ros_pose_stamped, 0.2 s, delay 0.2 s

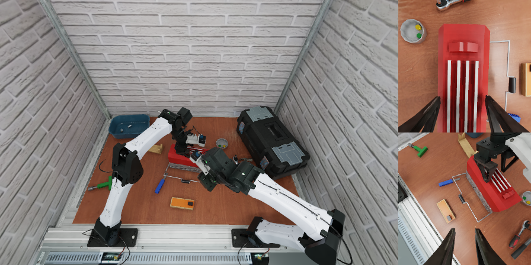R 192 -74 228, 40 47 -79, 76 -65 0, 32. L 372 -16 139, -7 -37 -93, -98 19 -1, 64. Camera -123 -59 886, 64 0 -77, 0 -100 1
right_pose: {position: {x: 0.1922, y: -0.0743, z: 0.2278}, orientation: {x: -0.859, y: -0.397, z: -0.294, w: 0.136}}
right_gripper: {position: 0.0322}
left_pose: {position: {x: 0.3718, y: -0.0165, z: 0.1391}, orientation: {x: 0.623, y: -0.758, z: 0.124, w: 0.146}}
left_gripper: {position: 0.0639}

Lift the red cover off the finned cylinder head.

right_pose: {position: {x: 0.1921, y: -0.0744, z: 0.2278}, orientation: {x: -0.859, y: -0.397, z: -0.293, w: 0.135}}
right_gripper: {position: 0.0325}
left_pose: {position: {x: 0.3720, y: -0.0173, z: 0.1428}, orientation: {x: 0.622, y: -0.759, z: 0.126, w: 0.147}}
left_gripper: {position: 0.0000}
